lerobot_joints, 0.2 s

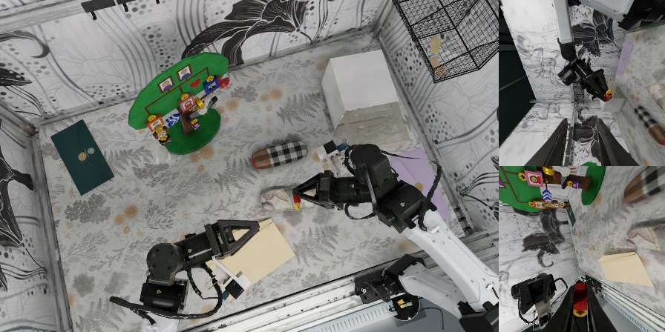R joints 18 67 58 -32 -41 63, 264 -102 246, 33 80 -50, -24 -44 -86, 19. L joints -27 65 42 26 60 86, 211 33 322, 6 -100 0, -1 0 -100, 38. Camera 116 69 1112, 27 -9 -96, -31 -95 0
{"right_j1.pos": 18.4, "right_j2.pos": 66.8, "right_j3.pos": 57.6, "right_j4.pos": -32.4, "right_j5.pos": -40.8, "right_j6.pos": 62.7, "right_grip.pos": 21, "left_j1.pos": -27.2, "left_j2.pos": 64.7, "left_j3.pos": 41.6, "left_j4.pos": 26.0, "left_j5.pos": 60.3, "left_j6.pos": 85.9, "left_grip.pos": 41}

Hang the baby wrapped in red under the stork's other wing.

{"right_j1.pos": 23.9, "right_j2.pos": 63.7, "right_j3.pos": 50.7, "right_j4.pos": -8.7, "right_j5.pos": -44.9, "right_j6.pos": 76.5, "right_grip.pos": 0, "left_j1.pos": -27.3, "left_j2.pos": 65.0, "left_j3.pos": 42.4, "left_j4.pos": 24.2, "left_j5.pos": 59.6, "left_j6.pos": 86.4, "left_grip.pos": 41}
